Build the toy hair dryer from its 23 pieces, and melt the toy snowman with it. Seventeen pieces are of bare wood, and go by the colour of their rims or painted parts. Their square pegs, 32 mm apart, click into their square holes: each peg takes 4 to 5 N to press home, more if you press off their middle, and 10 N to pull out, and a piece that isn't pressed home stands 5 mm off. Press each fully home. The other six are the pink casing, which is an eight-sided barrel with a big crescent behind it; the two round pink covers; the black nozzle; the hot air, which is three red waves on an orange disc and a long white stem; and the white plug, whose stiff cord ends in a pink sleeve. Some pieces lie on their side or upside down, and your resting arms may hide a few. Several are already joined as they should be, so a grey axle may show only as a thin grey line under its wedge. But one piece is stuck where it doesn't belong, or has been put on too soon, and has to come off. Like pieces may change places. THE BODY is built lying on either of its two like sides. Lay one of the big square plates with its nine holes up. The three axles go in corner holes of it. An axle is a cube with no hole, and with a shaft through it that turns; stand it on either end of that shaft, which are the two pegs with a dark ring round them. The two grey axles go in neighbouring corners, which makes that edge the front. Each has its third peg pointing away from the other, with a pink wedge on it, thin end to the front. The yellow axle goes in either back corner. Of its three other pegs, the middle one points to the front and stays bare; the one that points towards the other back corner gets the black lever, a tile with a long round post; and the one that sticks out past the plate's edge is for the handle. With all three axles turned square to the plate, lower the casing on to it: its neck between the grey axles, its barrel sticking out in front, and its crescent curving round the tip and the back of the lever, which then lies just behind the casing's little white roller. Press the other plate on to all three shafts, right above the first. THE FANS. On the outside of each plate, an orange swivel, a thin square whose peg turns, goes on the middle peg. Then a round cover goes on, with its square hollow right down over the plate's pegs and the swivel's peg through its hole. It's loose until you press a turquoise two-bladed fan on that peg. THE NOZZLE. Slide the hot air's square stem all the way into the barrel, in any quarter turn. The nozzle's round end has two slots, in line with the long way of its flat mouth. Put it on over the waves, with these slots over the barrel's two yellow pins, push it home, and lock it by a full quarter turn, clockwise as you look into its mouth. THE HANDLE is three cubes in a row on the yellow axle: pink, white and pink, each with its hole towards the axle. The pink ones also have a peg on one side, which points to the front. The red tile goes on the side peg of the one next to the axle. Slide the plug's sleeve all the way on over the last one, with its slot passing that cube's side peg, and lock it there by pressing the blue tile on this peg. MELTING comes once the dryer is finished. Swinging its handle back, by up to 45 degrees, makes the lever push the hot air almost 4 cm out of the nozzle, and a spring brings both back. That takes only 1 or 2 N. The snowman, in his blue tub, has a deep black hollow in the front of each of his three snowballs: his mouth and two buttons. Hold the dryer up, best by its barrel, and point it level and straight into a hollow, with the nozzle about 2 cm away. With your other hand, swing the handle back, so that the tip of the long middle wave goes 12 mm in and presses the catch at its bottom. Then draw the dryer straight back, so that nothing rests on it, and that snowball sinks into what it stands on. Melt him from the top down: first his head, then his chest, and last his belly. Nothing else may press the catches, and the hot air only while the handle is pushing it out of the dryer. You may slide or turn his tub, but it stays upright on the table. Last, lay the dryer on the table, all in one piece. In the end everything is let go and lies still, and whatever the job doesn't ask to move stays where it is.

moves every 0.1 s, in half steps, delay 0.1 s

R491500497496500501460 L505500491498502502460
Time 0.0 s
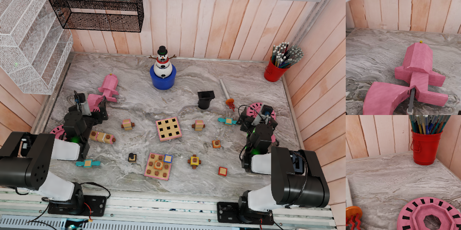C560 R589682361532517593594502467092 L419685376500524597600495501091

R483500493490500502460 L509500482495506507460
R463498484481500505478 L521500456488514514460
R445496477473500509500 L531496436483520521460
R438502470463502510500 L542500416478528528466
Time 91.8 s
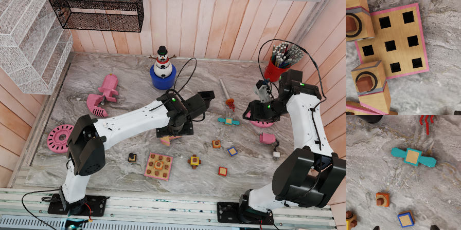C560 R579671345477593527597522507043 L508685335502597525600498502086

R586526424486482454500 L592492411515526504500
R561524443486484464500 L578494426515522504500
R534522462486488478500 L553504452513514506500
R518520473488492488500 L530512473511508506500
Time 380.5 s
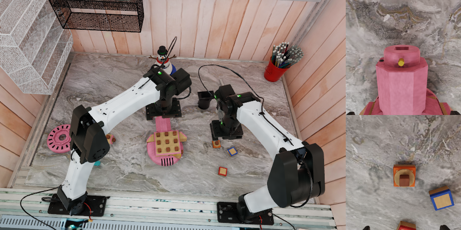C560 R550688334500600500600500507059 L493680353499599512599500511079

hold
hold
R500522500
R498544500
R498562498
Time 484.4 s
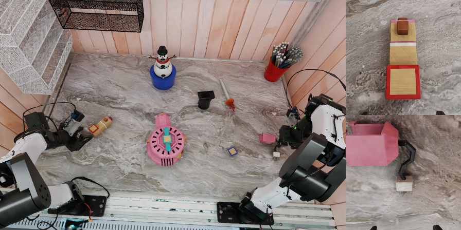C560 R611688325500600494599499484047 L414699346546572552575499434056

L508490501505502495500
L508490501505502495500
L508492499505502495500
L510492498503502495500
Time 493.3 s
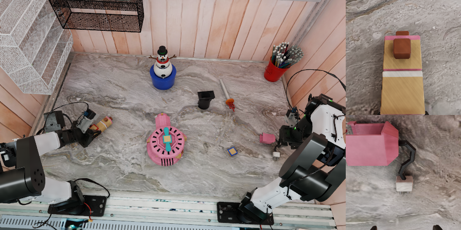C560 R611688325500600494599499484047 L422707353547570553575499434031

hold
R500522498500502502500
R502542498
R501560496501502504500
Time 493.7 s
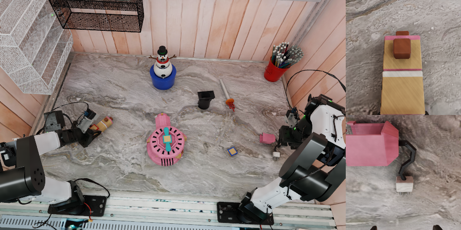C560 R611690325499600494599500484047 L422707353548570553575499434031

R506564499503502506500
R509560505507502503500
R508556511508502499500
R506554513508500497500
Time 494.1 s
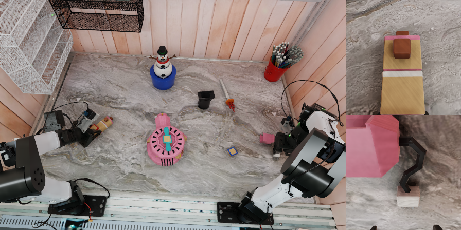C560 R610701322496600491598503483047 L422707353548570553575499434031

R508554513508500497500
R508536513508500497500
R508518513508500499500
R509502515508500497500
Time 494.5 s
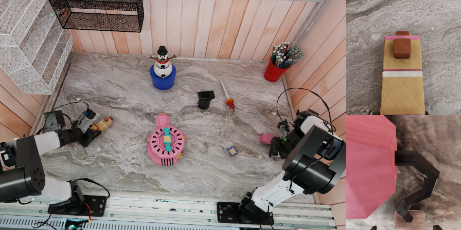C560 R610708322496600492598503483047 L422707353548570553575499434031

R506500511
R503500508
R503498506
R501498504
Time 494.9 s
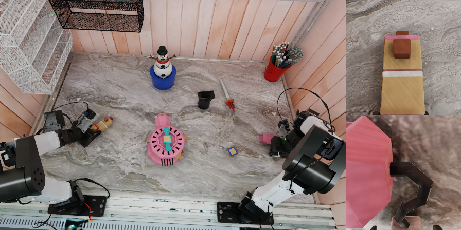C560 R610708323497600494598502483047 L422707353548570553575499434031

hold
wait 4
R500498502502500502464
R500498502500500502464
R500498502500500500481
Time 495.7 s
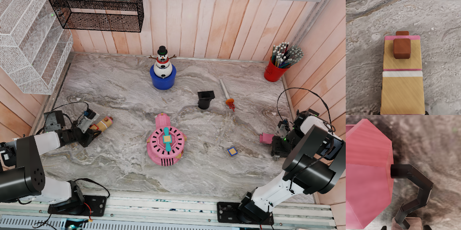C560 R610708323497600494598502483023 L422707353548570553575499434031

R502498500500500500488
R502498500500500500488
R502498500500500500488
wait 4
R502488500 L500490500
R502476500 L500478498
R498448502 L504450497
R497422505502498500490 L509426494498500498490
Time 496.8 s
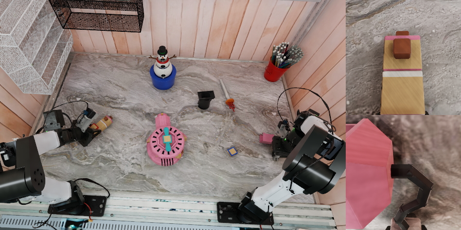C560 R610707323496600493598503483023 L422705354548569554575499434031

R476408514506490499490 L532420488490502492490
R455408520508482501490 L559432478479504485490
R416416531511468502490 L601450464461506472490
R386422542513458506490 L631456457451506464490
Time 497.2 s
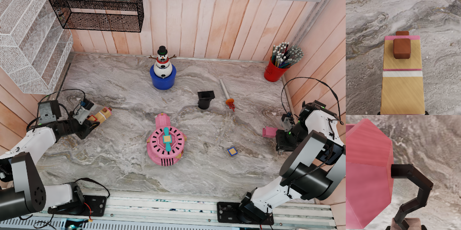C560 R608695326498600497599502487023 L426692356550568554574499432031

R367420551517452505490 L649448456444504459490
R362414558519450505490 L655440457442502455490
R360412561521448504490 L658436461439502454490
R361412563521450506490 L656436463437500454490
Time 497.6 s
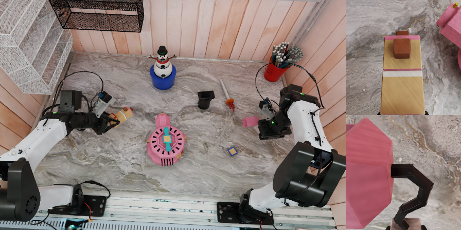C560 R588684335496600504599503516023 L450682352567566534564471429031

R362414558521452506490 L656440465435500454490
R362412558521452506490 L657438467435500454490
R375424552517456507490 L658430473439502454490
R389438548513462506490 L659424481443502453490
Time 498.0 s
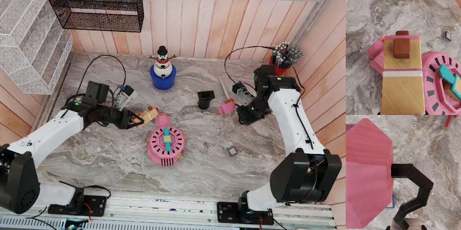C560 R565670346491599515589501546023 L476673346581557512551439439031

R416462529507472505490 L644424485450502456490
R431474514505480503490 L628428490457502461490
R451484498502488502490 L593440496466500469490
R462490492 L567450501478498477490
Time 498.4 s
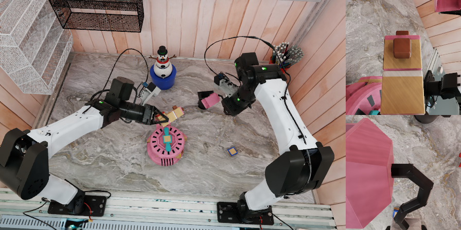C560 R551663350487598517580500560023 L500665343592540495534416458031

R477494496 L539464501487498484490
R486494500 L521474502494498491490
R492494501 L513484502499498494490
R492494501 L511488502
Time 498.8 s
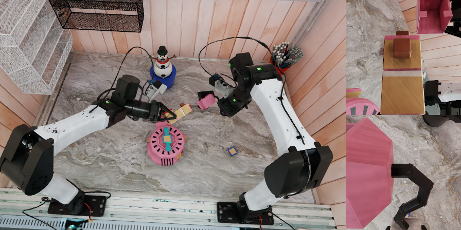C560 R549663349486598516579501561023 L503661343594535494530412464031

R492494501 L508490501
R492494501 L508492501
R492494501 L508492501
R494494503 L508492501
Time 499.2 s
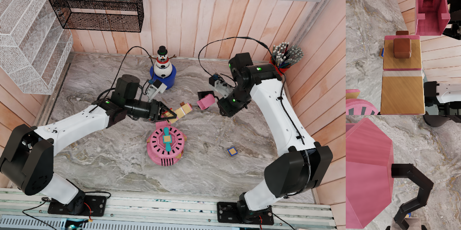C560 R548663349486598516579501561023 L504661343594534494530411465031

R498494502 L508494501
R501494504 L508494501
R501494504 L508494501
R501494504 L508494501
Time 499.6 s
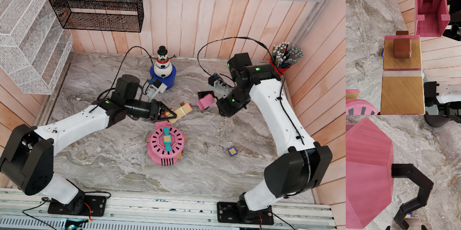C560 R548663349486598516579501561023 L504661343594534494530411465031

R501494504 L506494501
R501494504 L506494501
R501494504 L504496501
R501494504 L504496501
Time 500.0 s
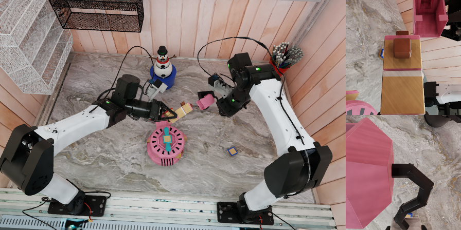C560 R548663349486598516579501561023 L504661343594533494529411464031

R501494504 L504496499
R500496502 L504496499
R500496502 L504498501
R500496502 L502496502
L502496502
L502496502
L502496502
L502496502
L502498502
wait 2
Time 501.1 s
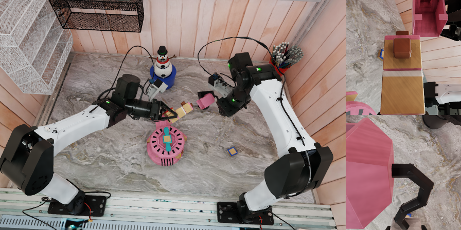C560 R548663349486597518579500561023 L504660343594533494529411464031

hold
R493510507500504500490
R484520515500510500490 L500500500
R479530520500512500490
R478542524498516500490
R474542513494508499490
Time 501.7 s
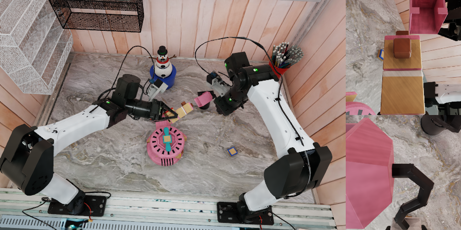C560 R545663351486597521581499558023 L504660343594533494529412463031

R470536505494500499490
R478530500494498499490
R490526500494500499490
R500526500491502497490
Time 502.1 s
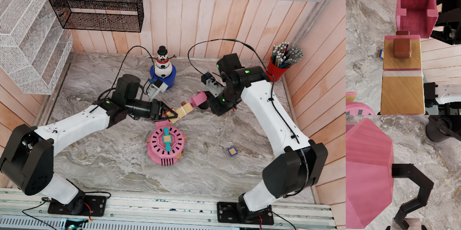C560 R541664352486597522582499558023 L504660343594533494529412463031

R502524500491502497490
R502526500491500497490
R502526500491500497490
R502524500491500497490
R502526500491500497490
R502526500491500497490
R502526500491500497490
R502526500491500497490
R502526500491500497490
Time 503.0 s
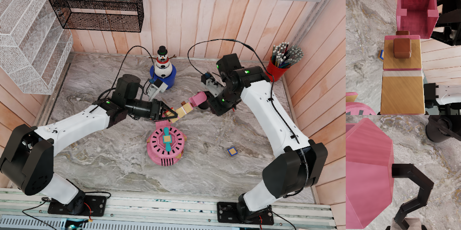C560 R541664352486597522582499557023 L504660343594533495529412463031

R502522498491500497490
R502516498
R502506498
R502504498
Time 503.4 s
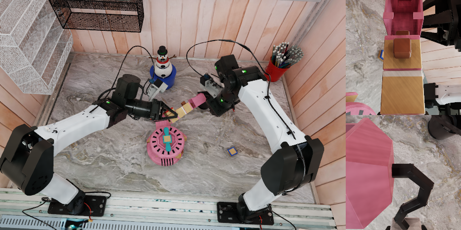C560 R541667352487597519582500557023 L504660343594533495529412463031

hold
hold
R502502498
R502502498
R502502498
R502502498
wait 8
R498500500502498500490
R494498501502496500490
R487498498502494500490
R481498497502492502490
R477498494502490502490
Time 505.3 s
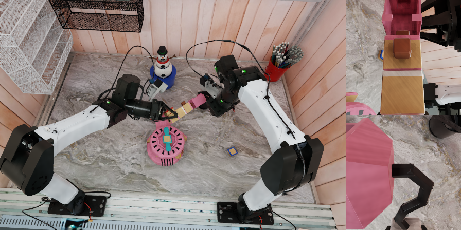C560 R541667352487598518582500558023 L504660343594533495529412463031

R475498494502490502490
R481498495502492502490
R487498498502494502490
R489498498502494502490
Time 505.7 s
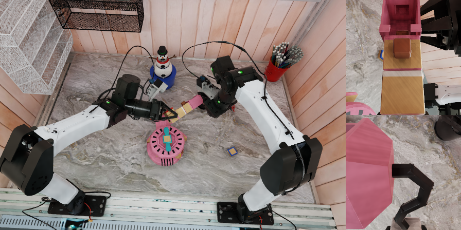C560 R538667351487598518580500560023 L504660343594533495529412463031

R489498498502494502490
R489498498502494502490
R490498500
R490498500
R490498500
R492498499
R490498500
R492498499
R492498499
R492496499
R503496504500500502490
R516496509500506502490
R516496509
R512496508
